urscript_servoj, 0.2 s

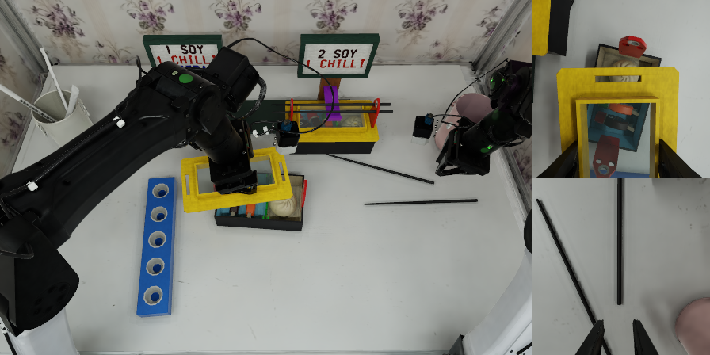R joints -16 120 97 -67 -14 -87, 398 -369 73, 8 25 -97, 95 -31 0, 24. L joints -34 114 105 -67 14 45, 337 26 153, 6 -32 -94, -99 -16 -1, 65. Camera 8 -9 717, 49 0 -87, 0 -100 0
servoj([-0.2790, 2.0900, 1.6883, -1.1638, -0.2487, -1.5199]) # right
rq_move(181) # right
servoj([-0.6007, 1.9854, 1.8242, -1.1632, 0.2371, 0.7797]) # left
rq_move(56) # left

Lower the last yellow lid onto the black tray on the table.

servoj([-0.6454, 2.1750, 2.0760, -1.2604, 0.3053, 0.9638]) # left
rq_move(74) # left
